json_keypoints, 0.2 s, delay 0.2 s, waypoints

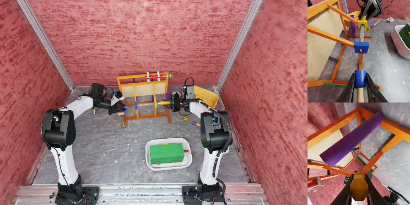R 480 -138 131, 44 73 -52, -71 -7 -70, 24. L 446 114 130, 18 -83 -53, -98 -21 -1, 24. Camera -131 -60 883, 63 -1 -77, -1 -100 0
{"right": {"points": [427.9, -226.3, 193.5, 496.0, -136.8, 146.2, 464.7, -140.1, 115.4]}, "left": {"points": [424.1, 213.8, 192.7, 424.3, 109.6, 129.3, 467.2, 118.6, 129.7]}}

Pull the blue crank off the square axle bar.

{"right": {"points": [427.2, -221.7, 192.6, 492.8, -136.1, 137.7, 470.4, -138.5, 116.1]}, "left": {"points": [420.3, 219.6, 191.9, 425.6, 118.0, 126.4, 456.0, 124.6, 126.1]}}
